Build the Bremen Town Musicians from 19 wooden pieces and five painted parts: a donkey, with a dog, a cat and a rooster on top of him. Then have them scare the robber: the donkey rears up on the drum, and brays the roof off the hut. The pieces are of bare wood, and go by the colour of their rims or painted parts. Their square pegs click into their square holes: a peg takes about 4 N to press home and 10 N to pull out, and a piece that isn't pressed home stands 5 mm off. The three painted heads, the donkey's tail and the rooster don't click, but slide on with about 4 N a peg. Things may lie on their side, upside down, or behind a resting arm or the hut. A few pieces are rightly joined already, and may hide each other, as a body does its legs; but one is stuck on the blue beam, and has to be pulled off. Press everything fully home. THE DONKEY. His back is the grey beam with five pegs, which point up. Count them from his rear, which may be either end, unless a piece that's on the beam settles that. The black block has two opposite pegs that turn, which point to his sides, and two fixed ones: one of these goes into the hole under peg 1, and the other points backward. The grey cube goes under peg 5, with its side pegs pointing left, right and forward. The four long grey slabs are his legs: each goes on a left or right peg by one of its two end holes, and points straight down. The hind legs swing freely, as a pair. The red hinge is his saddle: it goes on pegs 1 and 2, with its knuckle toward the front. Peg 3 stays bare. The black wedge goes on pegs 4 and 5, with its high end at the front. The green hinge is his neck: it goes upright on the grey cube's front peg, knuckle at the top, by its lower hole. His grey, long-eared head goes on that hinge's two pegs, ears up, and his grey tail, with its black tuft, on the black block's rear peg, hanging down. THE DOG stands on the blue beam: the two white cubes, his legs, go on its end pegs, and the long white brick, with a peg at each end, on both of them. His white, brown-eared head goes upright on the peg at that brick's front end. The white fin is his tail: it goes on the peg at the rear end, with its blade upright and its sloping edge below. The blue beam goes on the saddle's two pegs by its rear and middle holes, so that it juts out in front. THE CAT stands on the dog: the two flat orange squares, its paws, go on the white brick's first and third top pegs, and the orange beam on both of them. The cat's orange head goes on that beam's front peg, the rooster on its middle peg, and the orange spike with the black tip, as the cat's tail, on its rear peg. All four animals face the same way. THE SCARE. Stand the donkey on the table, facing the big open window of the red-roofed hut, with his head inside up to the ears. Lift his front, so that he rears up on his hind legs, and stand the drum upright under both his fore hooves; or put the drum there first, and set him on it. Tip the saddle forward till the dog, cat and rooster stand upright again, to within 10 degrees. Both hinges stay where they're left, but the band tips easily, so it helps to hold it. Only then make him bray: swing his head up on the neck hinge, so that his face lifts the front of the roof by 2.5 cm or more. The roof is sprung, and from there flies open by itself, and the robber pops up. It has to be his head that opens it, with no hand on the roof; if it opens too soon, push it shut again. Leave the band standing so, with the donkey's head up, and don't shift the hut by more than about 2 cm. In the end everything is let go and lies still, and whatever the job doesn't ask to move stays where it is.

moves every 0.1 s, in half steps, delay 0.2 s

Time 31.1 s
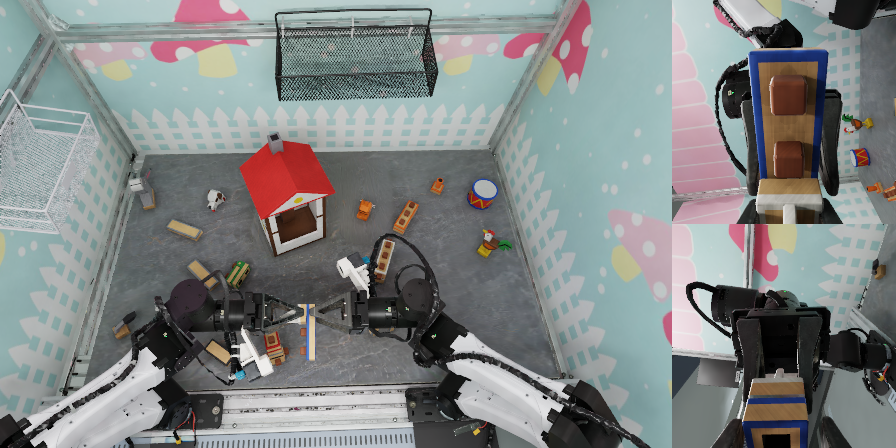C559 R491679311400498496497599513031 L489678311600502504498599514030

R500504500500500498470
R500502500500500498470
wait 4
R502500502 L500498502
R503496505502502502490 L497496503
R505494507 L495494503502498498490
R505494507503504503490 L493494505
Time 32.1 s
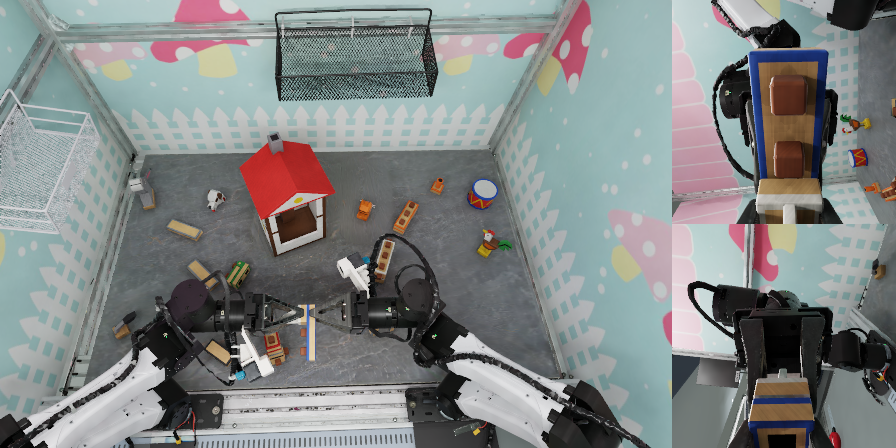C559 R491679311400498496497599513030 L489678311600502504498599514030

R505492505 L493492505
R507492508503504503490 L493492505
R507490508503504505490 L490492506502496498490
R508490510503506505490 L490490506503496497490
R508490510503506505490 L490490506503496497490
R508490510503506505490 L490490506
R508490510503506505490 L490492506
R508490510503506505490 L490492506
R508490510503506505490 L490492506
R508490508503506505490 L492492507
R508490508503506503490 L493492505
R508492508503504503490 L493492505
R507494508 L495494503
R501502506 L499502504
R501502506 L499504504
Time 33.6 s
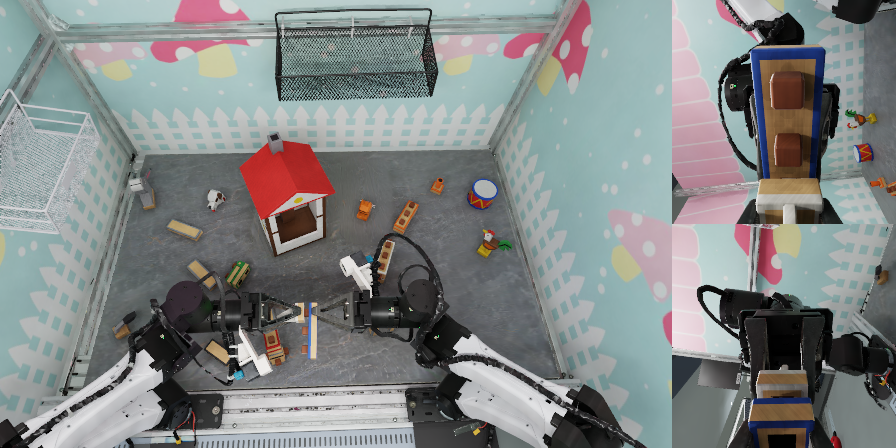C559 R492677312400496498496599514030 L488676311600500506499599516030

R501502506 L500504502
R501502506
R501502506
R501502506
R501502506
R499502504
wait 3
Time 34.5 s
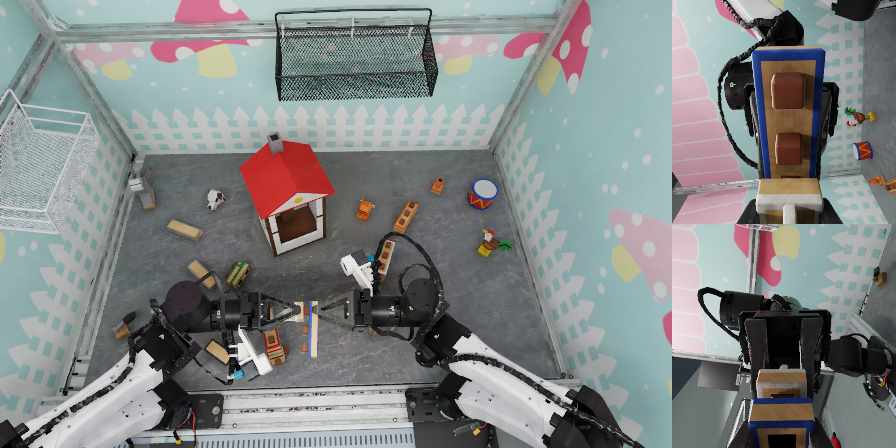C559 R493678312400497498497599514030 L487676312600500506499599515030

R500498502502502502490 L500496500503502495490
R502496502 L498492500505502487490
R502496502 L498492502504494493490
R502496502 L497494503502484502490
R502496502 L498498502497492514490
R502496502 L500504502495502521490
R502496502 L502502502497512512490
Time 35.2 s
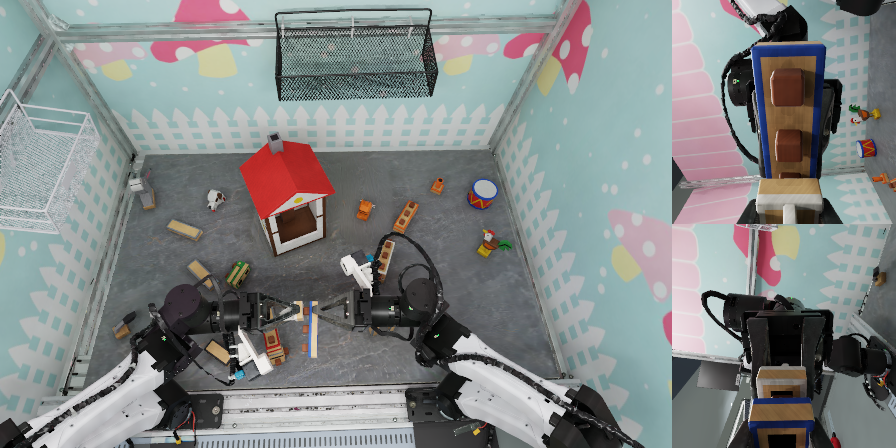C559 R493678312400497498497599514030 L487677312600498509500599515030

R502496502 L501498494502522500490
R502496502 L502498492505512489490
L500486490511500480490
L499488494506488489490
L498480502506478499490
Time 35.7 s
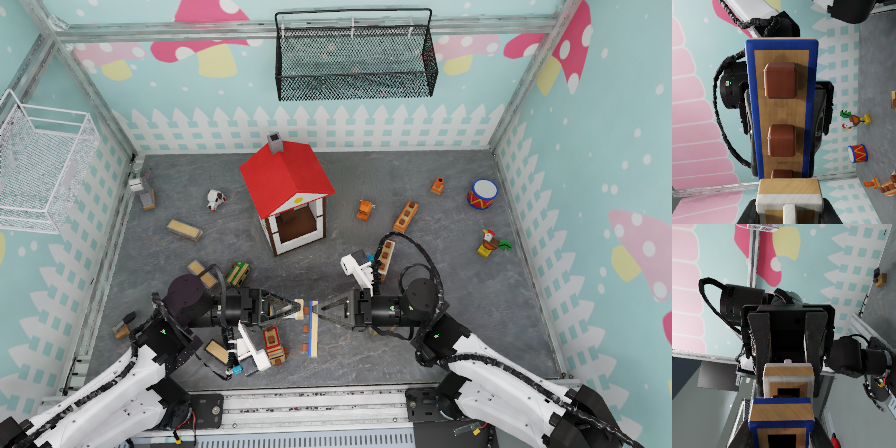C559 R493678313400496499496599514030 L487678313600501504498599513030

L499478506503480503490
L499488512501484504490
L501492515501490504490
L502492511503494503490
L501488506504496501490
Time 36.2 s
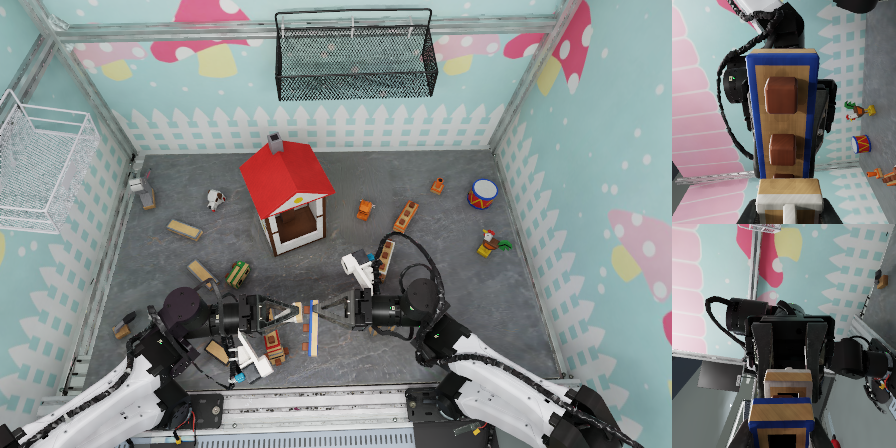C559 R493677313400496499496599515030 L487677312599500512499599514030

L501484504506496501490
L501484504506496499490
L503484507504496501490
L503484507504496499490
L501484504506496499490
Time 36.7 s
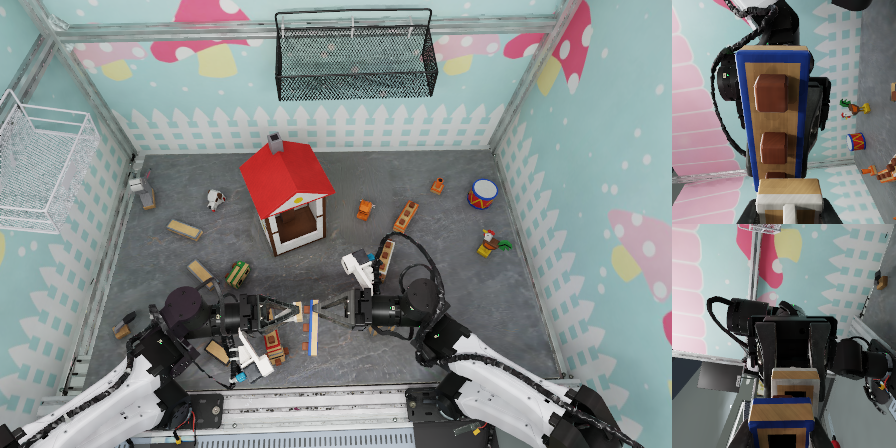C559 R493677313400496499496599515030 L487678312599501512498599514030

L501482504506498499490
L502482502506498499490
L502484502
L502482502506498499490
L502484502
L502484502
L502484502
L501484504
L501484504
L503484505
L503484503
L502482502
L502482502506498499490
L502482502506498499490
L502484502
R502500502 L500480500508506492490
R503498503502502500490 L500476498509514486490
L500478498508506492490
L500488500504492501490
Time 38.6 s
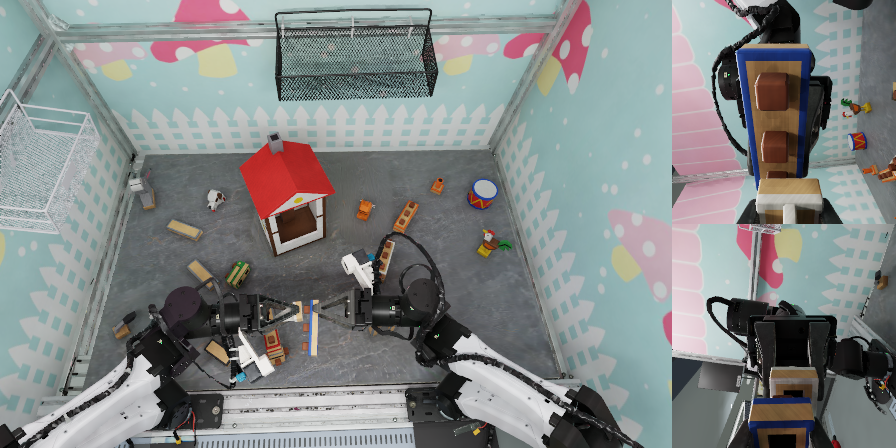C559 R493677313400496499496599515030 L487677312599499512499599515030

L499498494499498514490
R499502504 L499502494497506522490
R499502504 L501500496499516512490
R500502502 L502498490502526500490
L500498490505514489490
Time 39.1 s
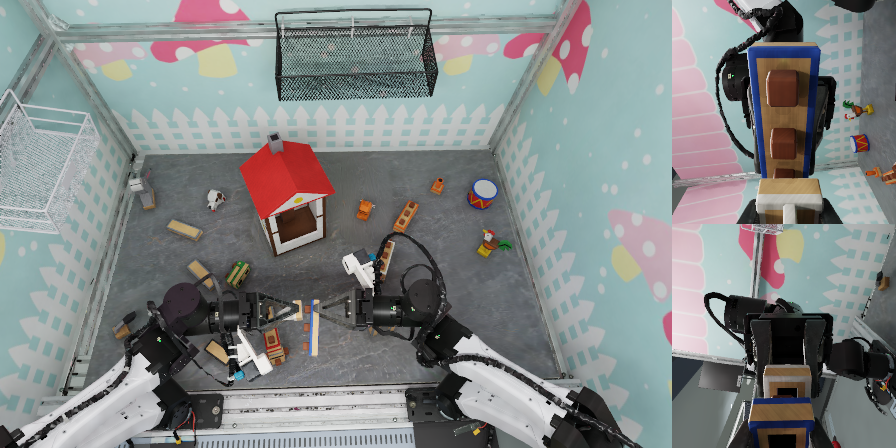C559 R493677313400495500495599515030 L487676312600501510497599515030

L500486490511500480490
L499486494507488487490
L498476502507478497490
L498478508504480501490
L499488512501484504490
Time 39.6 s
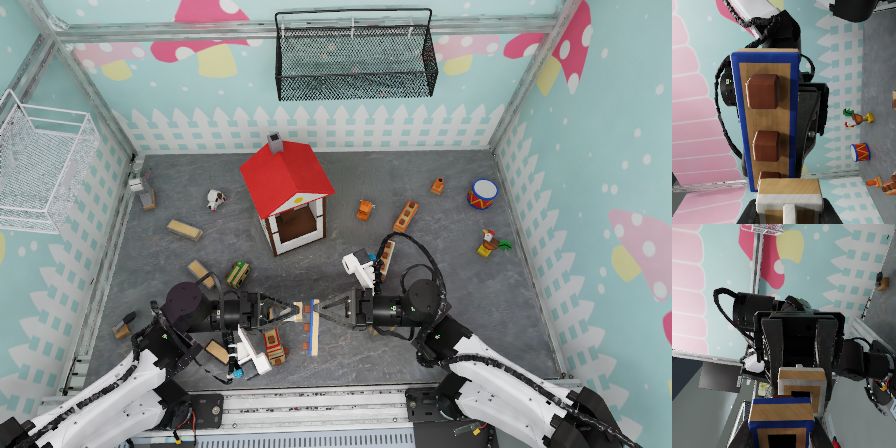C559 R493677313400495500495599515030 L487677312600498508501599515030

L501492515501488504490
L502488511503492503490
L503486507504496501490
L501484504506498501490
L502482502506498499490
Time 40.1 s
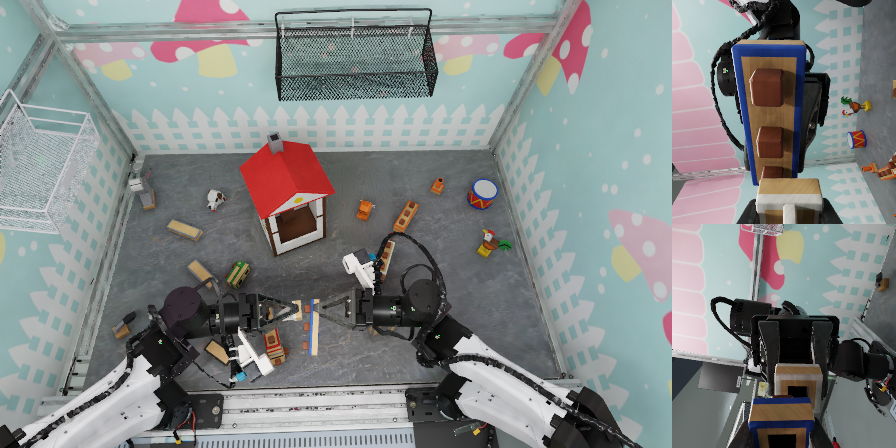C559 R493677313400495500495599515031 L486678313599500513498599514030

L502480502506498499490
L502482500506498499490
L502482502506498499490
L502482502506498499490
L502482502506498499490
L502482502506498499490
L502482502506498499490
L502484502
L502492502
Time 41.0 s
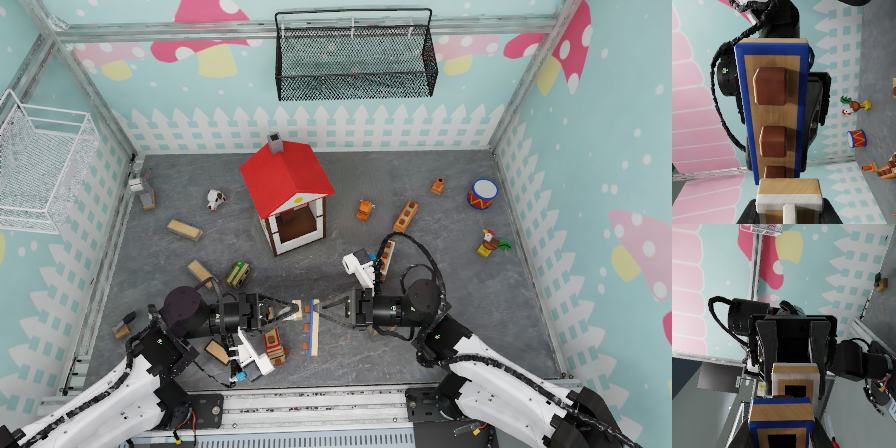C559 R493677313400495500496599515031 L486677313599500514498599514030

hold
hold
hold
R497510505498502498490 L493492505502496498490
R494518509497502493490 L484484507505492495490
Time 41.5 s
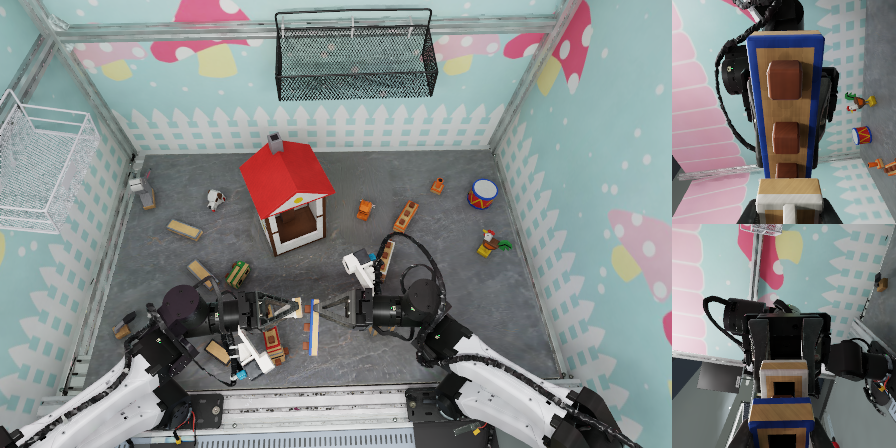C559 R493677313400496500496599515031 L486676313599500514498599517030

R486540517493506484490 L475474511508488492490
R480558524489510475490 L471468512510486490490
R476572534489514467490 L468470514510484490490
R475574538490514461490 L471474512510486492490
R480548526494510470490 L477484509508490493490
R483548523497508469490 L480486508505490495490
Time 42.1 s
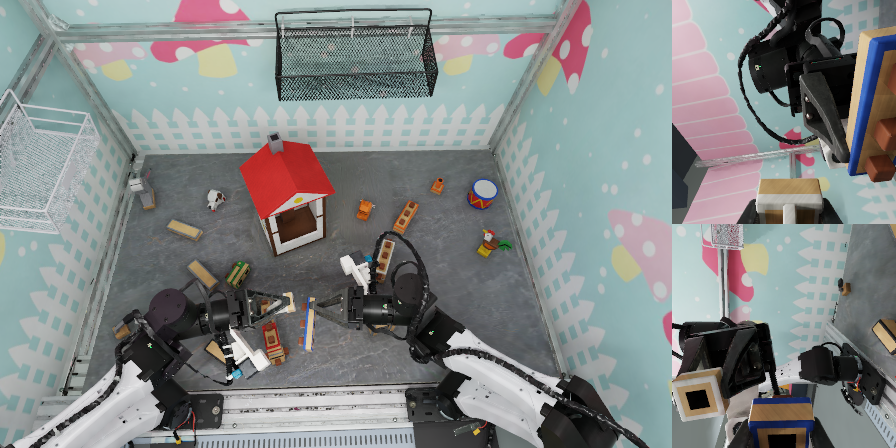C559 R490690319401513507513599507031 L482670314598493521502597523030

R483554523496508464490 L480486506506490493490
R482564527495508456490 L478484505508490493490
R486570528494508452490 L476486507508490493490
R492568525495508450490 L478486505507490495490
R495566521495506450490 L479486504505492495490
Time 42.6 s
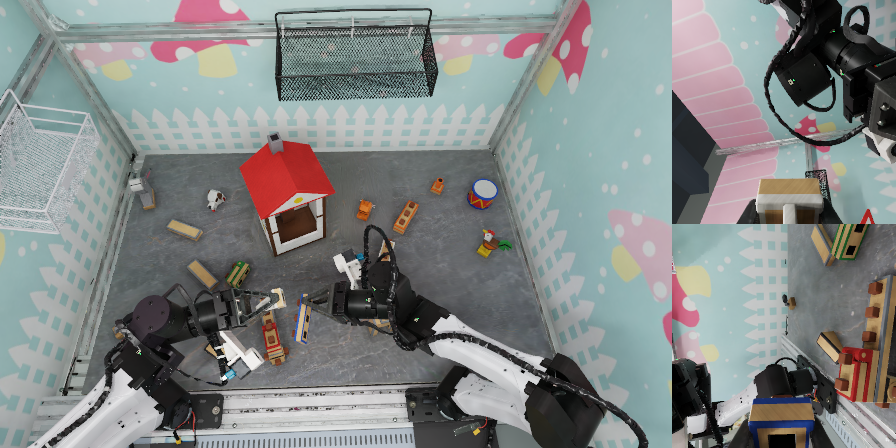C559 R487702325408538513538593500031 L478665315596488525505595529030

R500562516493504447490 L481488502505492495490
R505560515493502447490 L481488502505492495490
R510558512491502447490 L484488500505494495490
R512556509492500445490 L483488502505494495490
R516552503490500444490 L483486502505494497490
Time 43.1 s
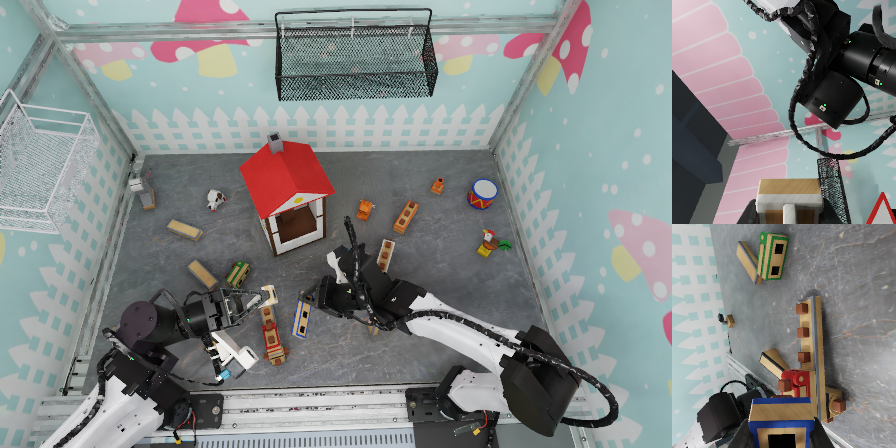C559 R487713330423563515563578495031 L475662314595483528506594534030

R520548500490498444490 L482484498507494495490
R525544497490500444490 L483480494507496495490
R529544496488500442490 L485480495507496495490
R530540492488498442490 L485480495507496497490
R535538489486498442490 L485480493507498497490
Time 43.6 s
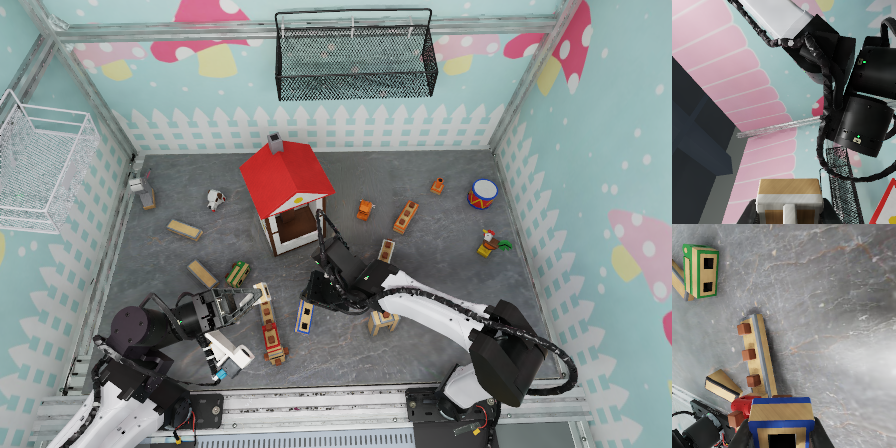C559 R488721334448584512584554491031 L472659314593480531507592538030

R540536486487498440490 L485480493507498497490
R543534483487500440490 L487484493507498497490
R546534477487500438490 L491490494
R551536474487502438490 L495492495
R547538473488502450490 L497496497
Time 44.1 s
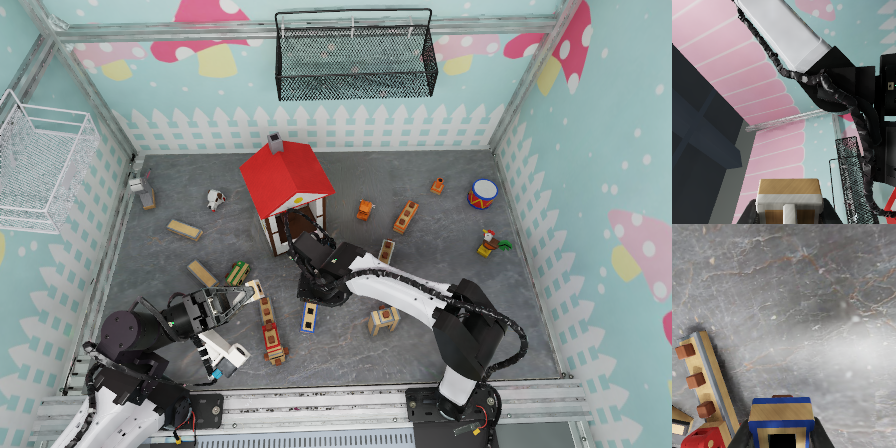C559 R490727336476597508596524490031 L470656314591477533508591542030

R540538476489504465490 L497496497
R534532477491504476490 L497498497
R525528481494504482490 L497498497
R523528480493504484490 L497498497
R521532480493504486490 L497498497
